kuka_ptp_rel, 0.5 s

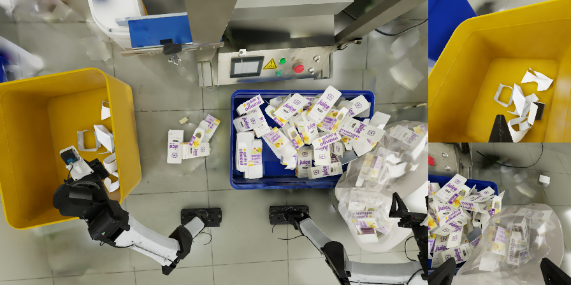R joints -66 89 123 -88 -37 -55, 218 -459 415, 75 -18 -64, -6 -98 20, 95. L joints 46 110 130 -58 2 29, 354 590 371, 56 56 -61, 41 -83 -37, 0. Camera 476 221 1063, -11 -6 -99, 0 -100 6

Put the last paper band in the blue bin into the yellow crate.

L: PTP_REL {A1 -7.45, A2 -4.86, A3 -4.48, A4 -4.19, A5 -3.60, A6 -4.23}
L: GRIP(5.2)
